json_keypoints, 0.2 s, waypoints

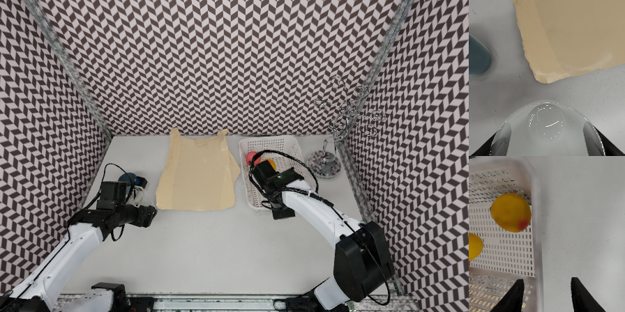R 288 -213 129, 27 -26 -93, -96 -12 -25, 50. L 284 264 116, 54 -16 -82, -28 -96 0, 74. Camera -109 -55 892, 63 1 -78, 0 -100 -1
{"right": {"points": [255.5, -182.6, 240.0, 321.7, -209.1, 137.3, 254.4, -217.9, 120.1]}, "left": {"points": [218.5, 283.7, 214.5, 270.4, 219.1, 115.7, 297.2, 309.4, 115.7]}}

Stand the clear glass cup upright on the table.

{"right": {"points": [263.5, -181.3, 260.7, 332.9, -204.2, 158.8, 263.7, -217.9, 140.7]}, "left": {"points": [198.8, 253.2, 211.8, 245.4, 188.2, 113.0, 277.8, 265.4, 113.0]}}
